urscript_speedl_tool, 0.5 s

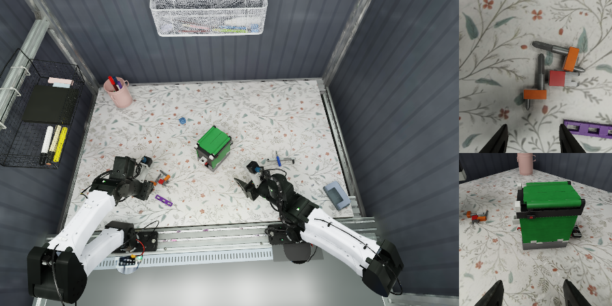R 51 834 343, -69 35 64, 68 0 73, 58. L -319 914 327, 13 92 36, 93 1 -37, 49. Camera 965, 0 89 46, 100 0 0

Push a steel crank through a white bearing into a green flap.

speedl(in_tool([0.000, 0.000, 0.000, 0.00, 0.00, 0.00]), a=5) # right
rq_move(97) # right
speedl(in_tool([-0.004, 0.000, 0.016, 0.00, 0.00, 0.01]), a=5) # left
rq_move(122) # left
